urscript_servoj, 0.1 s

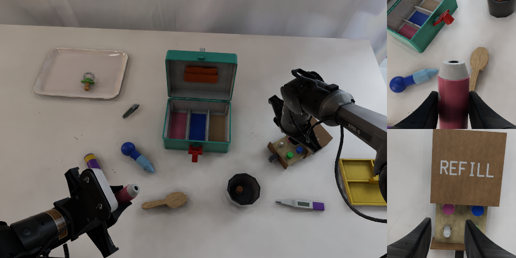R joints 13 109 -71 -16 53 86, 361 -223 69, 13 -21 -97, -85 -53 0, 33. L joints -48 37 -13 3 23 14, 157 160 143, 54 -47 -70, -80 -54 -25, 29. Camera 6 10 693, 50 2 -87, 5 -100 1
servoj([0.2187, 1.9012, -1.2375, -0.2806, 0.9208, 1.5089]) # right
rq_move(171) # right
servoj([-0.8348, 0.6399, -0.2309, 0.0452, 0.4003, 0.2471]) # left
rq_move(182) # left

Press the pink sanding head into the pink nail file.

servoj([0.2007, 1.9276, -1.2034, -0.2916, 0.8493, 1.5113]) # right
rq_move(170) # right
rq_move(255) # left
